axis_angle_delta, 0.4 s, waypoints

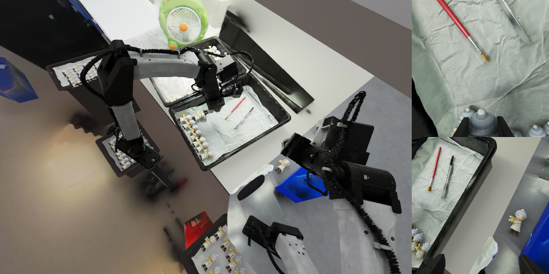R 237 -207 226, 51 30 -81, 10 -95 -29, 70. L 317 110 109, 17 -16 -97, -70 -72 -1, 25. Camera -84 -90 721, 38 24 -90, 54 -84 0

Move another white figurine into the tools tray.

right position: 0.0 0.0 0.0; rotation: -0.27 -0.11 0.96 0.1; gripper: 7.0
left position: 3.2 5.9 5.4; rotation: 0.28 0.35 0.89 4.2; gripper: 1.5
